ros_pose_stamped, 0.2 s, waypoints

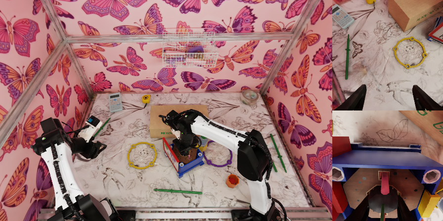R 274 -16 94, 1 0 -100, 49 -87 0, 40. L 247 353 220, 54 -34 -77, -54 -84 0, 68. Camera -128 62 880, 64 1 -77, 0 -100 -1
right_pose: {position: {x: 0.2743, y: -0.0159, z: 0.0936}, orientation: {x: 0.968, y: 0.253, z: 0.005, w: 0.001}}
right_gripper: {position: 0.0399}
left_pose: {position: {x: 0.2469, y: 0.3528, z: 0.2196}, orientation: {x: 0.904, y: -0.262, z: 0.325, w: 0.096}}
left_gripper: {position: 0.0684}

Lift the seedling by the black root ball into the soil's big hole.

right_gripper: {position: 0.0402}
left_pose: {position: {x: 0.2466, y: 0.3528, z: 0.2194}, orientation: {x: 0.904, y: -0.262, z: 0.324, w: 0.096}}
left_gripper: {position: 0.0644}
